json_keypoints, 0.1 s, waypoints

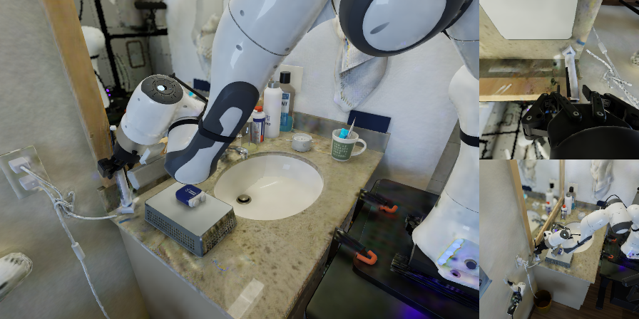R 735 336 140, 68 6 -73, -5 100 4, 60. Camera 116 584 516, 54 -67 -51, -78 -63 -1
{"arm": {"points": [654.1, 329.2, 228.0, 737.2, 296.7, 138.5, 733.3, 376.2, 141.4]}}

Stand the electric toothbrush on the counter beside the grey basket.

{"arm": {"points": [659.6, 332.2, 222.1, 741.6, 298.1, 131.9, 736.8, 378.4, 133.0]}}
